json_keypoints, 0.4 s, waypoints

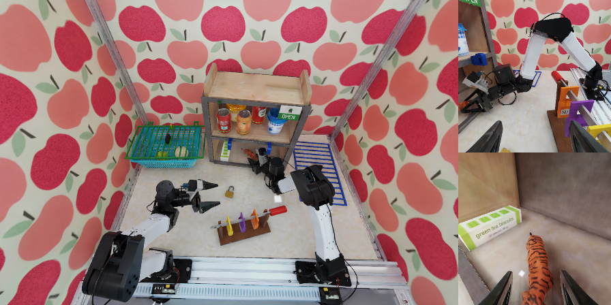R 533 -65 37, 81 55 -19, 56 -83 0, 52. L 228 114 201, 16 -99 0, -99 -16 -5, 69. Camera -94 55 867, 62 1 -78, 2 -100 0
{"right": {"points": [434.7, -130.7, 60.3, 512.4, -35.1, 36.8, 552.6, -95.1, 37.1]}, "left": {"points": [209.0, 232.1, 201.6, 184.4, 106.6, 199.0, 271.8, 120.7, 203.6]}}

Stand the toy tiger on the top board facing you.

{"right": {"points": [434.2, -131.0, 62.0, 524.0, -52.9, 40.9, 540.7, -77.8, 40.9]}, "left": {"points": [203.0, 232.1, 195.5, 178.6, 106.4, 193.9, 267.2, 121.3, 193.7]}}
